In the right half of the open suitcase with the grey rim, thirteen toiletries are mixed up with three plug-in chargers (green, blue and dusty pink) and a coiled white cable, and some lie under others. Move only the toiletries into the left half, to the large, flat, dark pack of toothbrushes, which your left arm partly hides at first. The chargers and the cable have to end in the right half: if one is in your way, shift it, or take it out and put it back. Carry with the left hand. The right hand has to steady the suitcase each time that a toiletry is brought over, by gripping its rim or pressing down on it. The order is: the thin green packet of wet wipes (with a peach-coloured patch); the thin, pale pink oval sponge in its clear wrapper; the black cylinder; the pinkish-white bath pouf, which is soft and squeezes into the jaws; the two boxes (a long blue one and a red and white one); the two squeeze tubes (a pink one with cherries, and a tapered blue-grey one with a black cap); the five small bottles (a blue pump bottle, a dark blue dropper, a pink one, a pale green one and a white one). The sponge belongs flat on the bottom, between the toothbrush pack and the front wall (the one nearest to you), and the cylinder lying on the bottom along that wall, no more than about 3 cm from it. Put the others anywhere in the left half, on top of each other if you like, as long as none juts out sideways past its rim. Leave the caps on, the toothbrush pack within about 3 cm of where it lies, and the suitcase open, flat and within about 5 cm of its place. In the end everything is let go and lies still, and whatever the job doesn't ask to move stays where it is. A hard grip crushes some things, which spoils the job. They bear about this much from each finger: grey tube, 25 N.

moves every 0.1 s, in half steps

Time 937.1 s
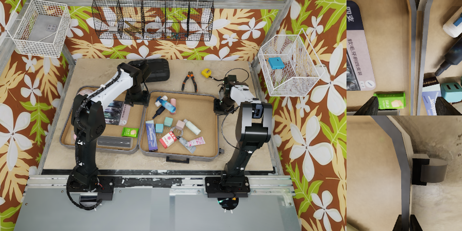C561 R564729375485599507598515491009 L462715379502600500599498488068

L432468521510510493500
L432470518510512493500
L432468516510512493500
L432468518512512493500
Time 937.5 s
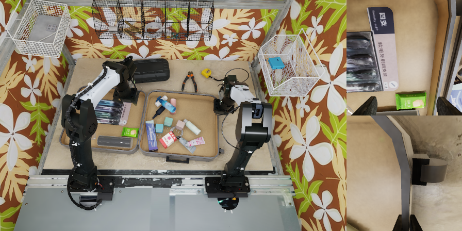C561 R564729375485599507598515491009 L449713382503600501599497486070

L433468520512512493500
L433468520511510494506
L432468521512510496506
L432470521512510496506
